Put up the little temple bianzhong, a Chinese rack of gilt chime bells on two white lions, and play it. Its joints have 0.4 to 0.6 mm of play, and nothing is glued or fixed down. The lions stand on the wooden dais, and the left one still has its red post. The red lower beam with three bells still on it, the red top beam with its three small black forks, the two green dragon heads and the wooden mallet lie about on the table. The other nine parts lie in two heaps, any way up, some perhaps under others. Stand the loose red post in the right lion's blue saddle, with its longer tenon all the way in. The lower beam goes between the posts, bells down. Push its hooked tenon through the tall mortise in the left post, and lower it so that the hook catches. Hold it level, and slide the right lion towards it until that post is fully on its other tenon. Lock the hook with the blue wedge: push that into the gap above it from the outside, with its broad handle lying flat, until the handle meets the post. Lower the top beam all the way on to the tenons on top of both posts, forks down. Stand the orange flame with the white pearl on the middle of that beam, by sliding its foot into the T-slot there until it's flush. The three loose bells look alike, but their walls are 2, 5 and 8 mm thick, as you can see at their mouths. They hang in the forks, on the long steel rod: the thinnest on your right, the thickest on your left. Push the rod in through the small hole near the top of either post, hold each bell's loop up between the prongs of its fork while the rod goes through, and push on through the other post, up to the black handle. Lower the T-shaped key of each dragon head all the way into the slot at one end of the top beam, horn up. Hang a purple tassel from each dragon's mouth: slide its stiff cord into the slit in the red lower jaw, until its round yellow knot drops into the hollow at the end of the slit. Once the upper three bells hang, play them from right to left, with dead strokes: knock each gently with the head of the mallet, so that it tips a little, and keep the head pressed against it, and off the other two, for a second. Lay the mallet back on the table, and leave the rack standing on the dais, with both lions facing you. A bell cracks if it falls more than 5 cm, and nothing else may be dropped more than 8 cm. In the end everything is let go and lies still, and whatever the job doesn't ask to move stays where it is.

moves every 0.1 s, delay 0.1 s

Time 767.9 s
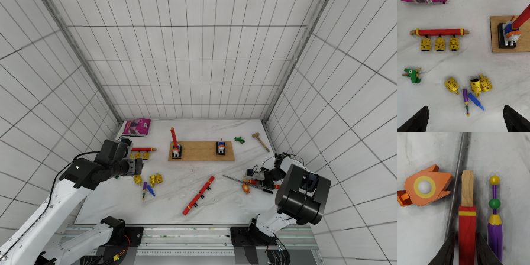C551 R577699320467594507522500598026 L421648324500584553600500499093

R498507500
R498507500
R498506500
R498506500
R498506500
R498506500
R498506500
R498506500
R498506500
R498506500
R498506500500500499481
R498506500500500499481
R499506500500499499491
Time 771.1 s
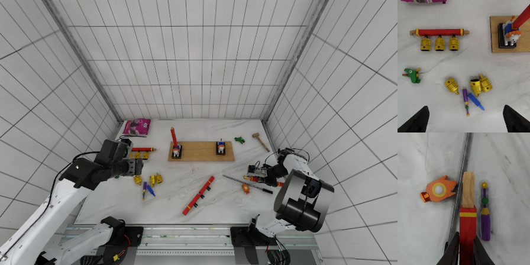C551 R576689320467594507521500598016 L421648324500584553600500499093

hold
R500508500
R500516500
R501521500
R500524500
R501524501
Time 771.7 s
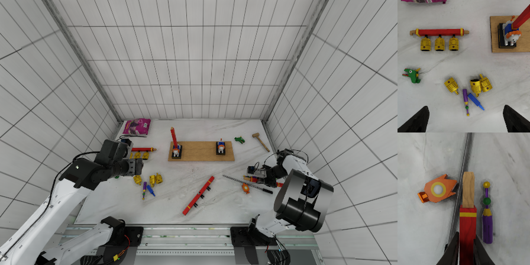C551 R576692319467594508521499598016 L421648324500584553600500499093

R501519502
R501517501
R501516501
R501518499
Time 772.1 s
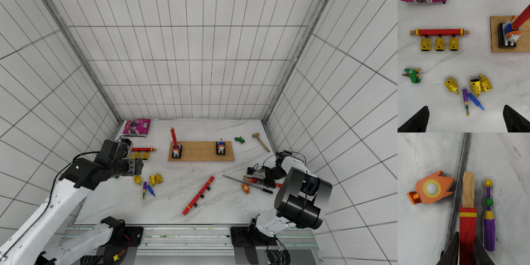C551 R577695320468594508521499598016 L421648324500584553600500499093

R501519499
R501519499
R501515499
R501512498
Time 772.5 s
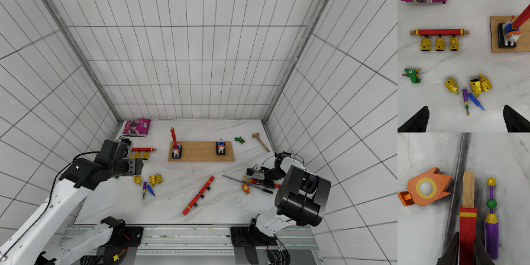C551 R577698320468594508521499598016 L421648324500584553600500499093

R500510498
R500510498
R500509497
R500509497
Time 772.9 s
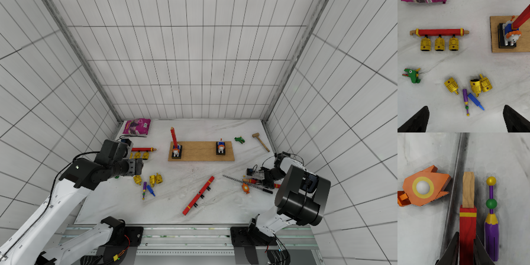C551 R577699320468594508521499598016 L421648324500584553600500499093

R499508497
R499507498
R499507498
R500506498
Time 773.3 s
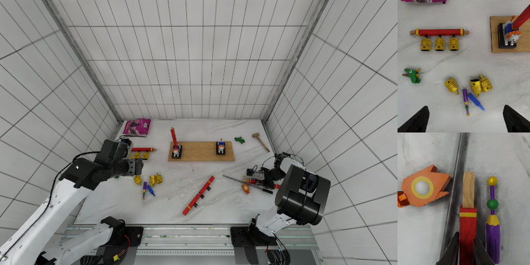C551 R577699320467594509522499598016 L421648324500584553600500499093

R500506498
R500506498
R500506498
R500506498
R500506498
R500506498
R500506498
R500506498
R500506498
R500506498
R500506498499500500514
R500506498499500500513
R500506497499500500510
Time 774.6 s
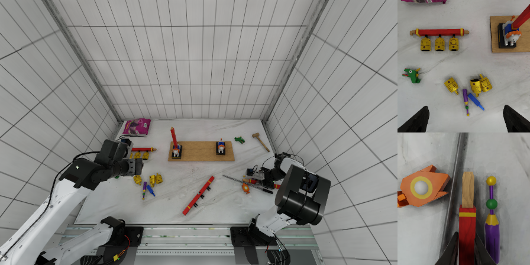C551 R577699322467594511522496598027 L421648324500584553600500499093

R498507493496500500500
R499507493496500500500
R499507493496500500500
R501496492496500500500
R502485492496500500500
R504474492496500500500
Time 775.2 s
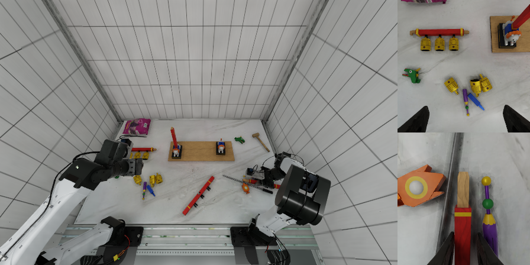C551 R577698320467594509521499598027 L421648324500584553600500499093

R505463495497500500500
R508456498
R507454497
R503465494
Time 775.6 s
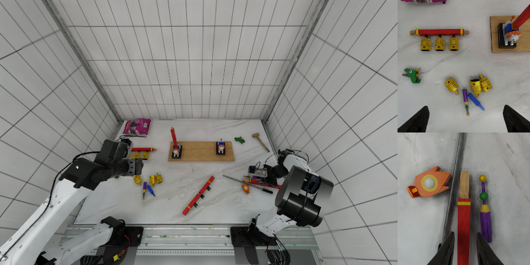C551 R579690321468594508521499598027 L421648324500584553600500499093

R499476493
R498485493
R499487495
R501488498
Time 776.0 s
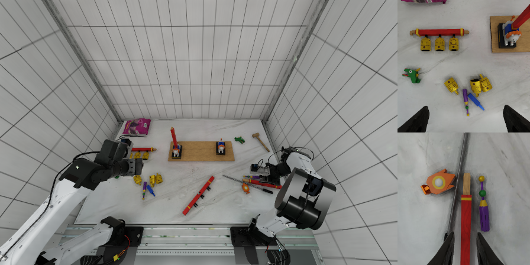C551 R579687320466594506521502598027 L421648324500584553600500499093

R501488499
R502489500
R501492500
R501496500
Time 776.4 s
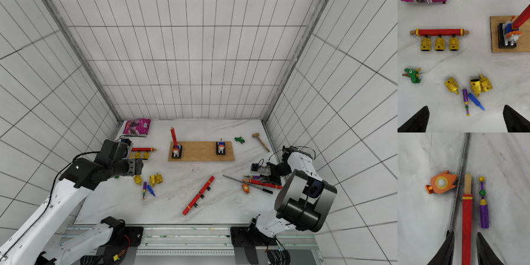C551 R579684320467594507521500598027 L421648324500584553600500499093

hold
hold
hold
hold
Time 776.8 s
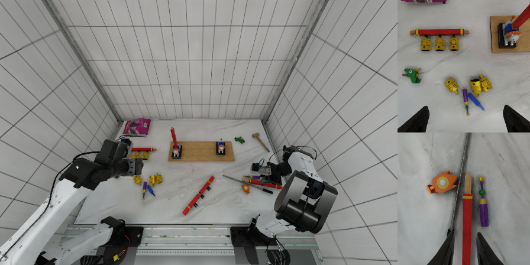C551 R579684319467594507521500598027 L421648324500584553600500499093

R499501501497507500500
R499501501494514500500
R498501501492521501506
R498501502490525501506
R498501502490528501506
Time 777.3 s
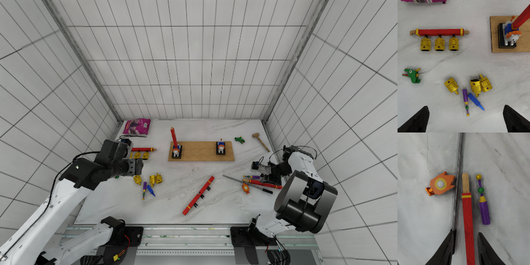C551 R580684319468594507535506593032 L421648324500584553600500499093

R498501502490529501500
R497501501490529501500
R497501502490529500500
R497501502490529500505
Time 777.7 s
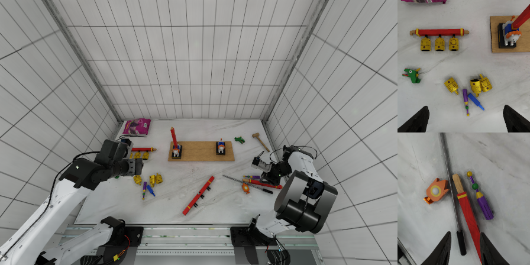C551 R580684319469595506561515577036 L421648324500584553600500499093

R497501502490529500505
R498501502491529500500
R498501502491529500500
R498501503491529500500
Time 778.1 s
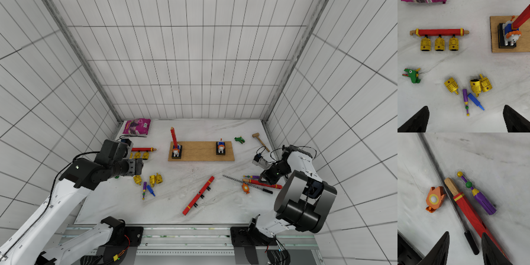C551 R580684319470595505578521559039 L421648324500584553600500499093

R497501503492529499500
R498500503492529499500
R498500503492529499500
R498501503492530499500
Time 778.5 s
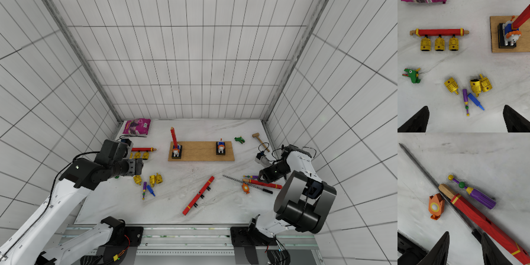C551 R579684319471596505590525534039 L421648324500584553600500499093

R498502503492530499500
R498502503493529499500
R499502503493529499500
R499502503493529499500
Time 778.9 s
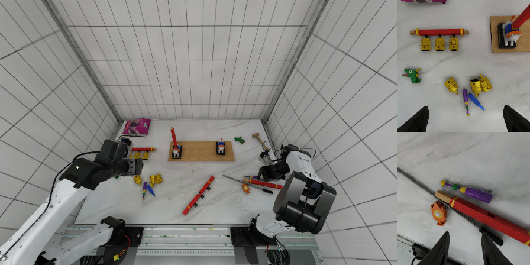C551 R579683319473596504596527502039 L421648324500584553600500499093

R498503503493529499500
R498503504493530499500
R499502504493530499500
R499503504494530498500
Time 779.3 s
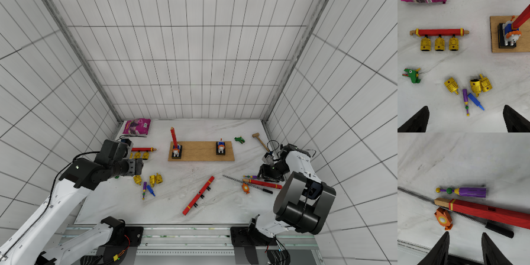C551 R579683319474596504593526474039 L421648324500584553600500499093

R499503504494529498500
R499503504494529498500
R499503503494529498500
R500504503494530498500
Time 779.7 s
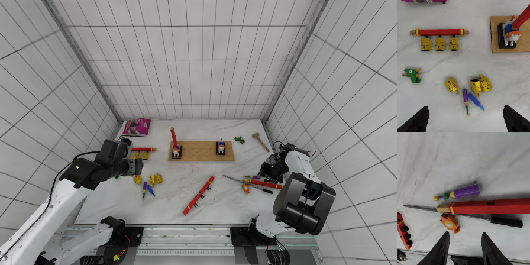C551 R579683319475597503584523451039 L421648324500584553600500499093

R500504504494530498500
R500504504494530498500
R500504504495530498500
R500504504495529498500
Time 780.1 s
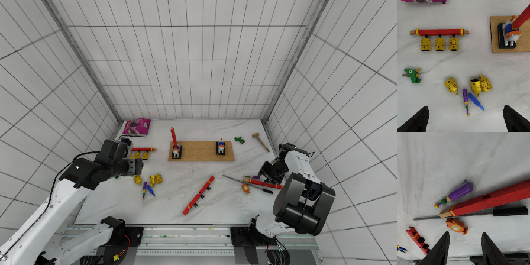C551 R579683319476597503564518426039 L421648324500584553600500499093

R500504504495529498500
R500504504495529498500
R500504504495530497500
R500504504495530497500
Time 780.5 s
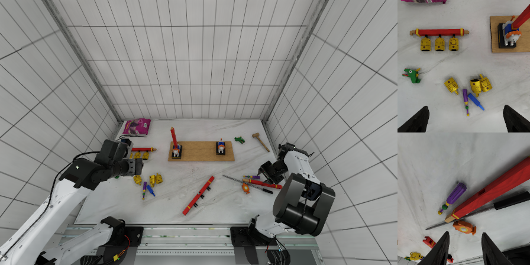C551 R579683319477597503545514412039 L421648324500584553600500499093

R500504503495530497500
R501504503495530497500
R501504503495530497500
R501504503495530497500
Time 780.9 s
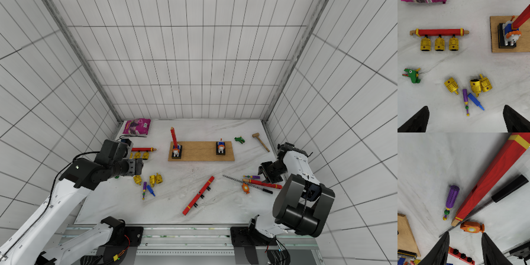C551 R579683320479598503515506401039 L421648324500584553600500499093

R501504503495530497500
R501504503495530497500
R501504503495530497500
R501504503497522497500
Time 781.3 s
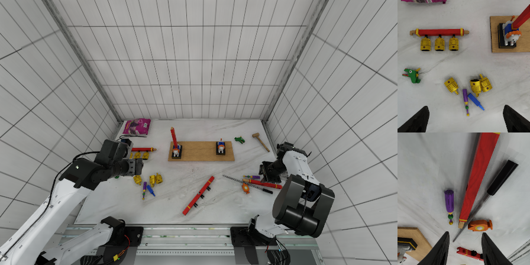C551 R578683320480598503491501400039 L421648324500584553600500499093

R501504502499514497500
R502504502500507497500
R501504502500504497500
R502505502501502497500
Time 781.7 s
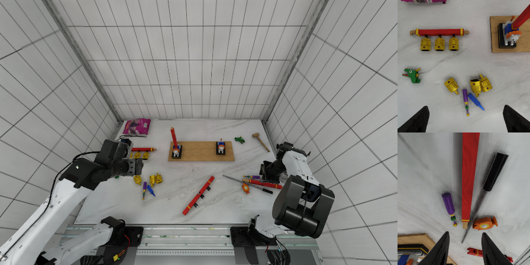C551 R578683320480598503480499402039 L421648324500584553600500499093

R502505502501501497500
R501504502
R501502503
R501500502
